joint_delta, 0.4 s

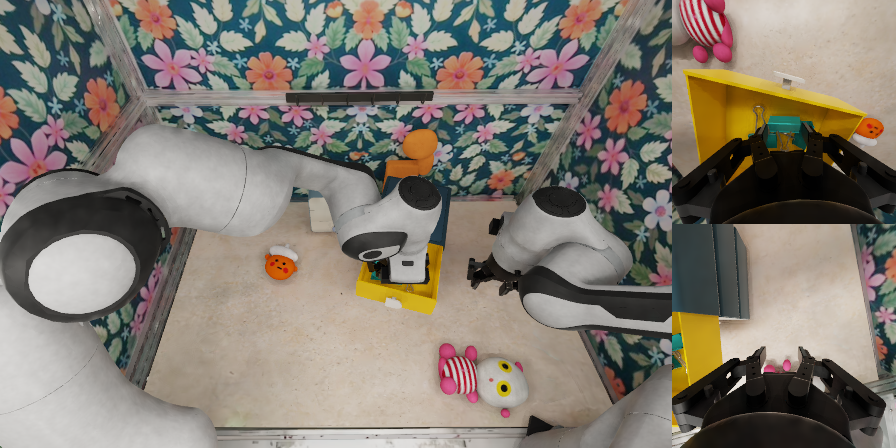R joints -18 -31 -29 -166 -30 141 10, 340 -286 188, 12 -4 -99, -32 -95 0, 51. L joints -120 -23 114 -124 40 134 60, 384 -67 189, 17 -1 -99, 6 100 0, 53. Camera -51 77 889, 65 -1 -76, -3 -100 -1

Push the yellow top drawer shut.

R500500500500499500500499 L535524461505465482525509
